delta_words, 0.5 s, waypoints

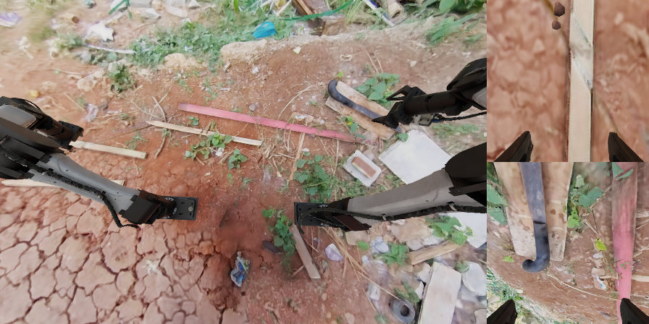R 533 462 312, -7 89 45, -44 38 -81, 85. L -768 586 234, -44 90 -2, 16 10 98, 62. Camera 683, 0 97 23, 100 0 0

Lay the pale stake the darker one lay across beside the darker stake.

R right 0 open 1 L left 25 down 81 away 10 tipaway 2 cw 1 tipright 1 open 1
